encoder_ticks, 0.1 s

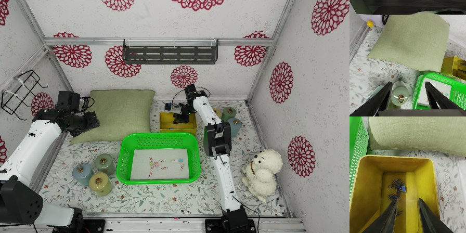R joints 14 149 141 -65 -33 -73, 522 -83 91, 12 58 -81, 99 -1 15, 40. L joints -2 83 80 -55 0 -26, 360 292 233, 54 -2 -84, 33 -91 24, 69. Camera -143 -77 861, 67 0 -75, 0 -100 1
2206,3745,3655,1307,1669,1217,40,2023,2997,2957,1423,2046,1753,69

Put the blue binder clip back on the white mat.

2209,3756,3662,1283,1662,1215,39,2023,2997,2957,1423,2046,1753,70
